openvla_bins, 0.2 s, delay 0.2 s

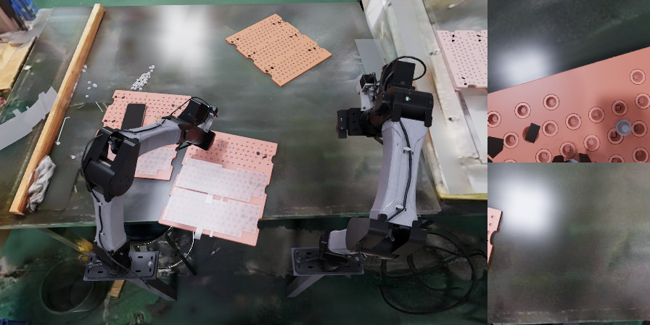R 297 -91 782, -1 5 100, 100 -1 1, 92. L -132 -83 1080, 24 5 97, 87 43 -24, 11. Camera 932, 1 -51 -86

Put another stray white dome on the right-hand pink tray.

128 128 128 128 128 128 255 129 130 132 128 128 128 20
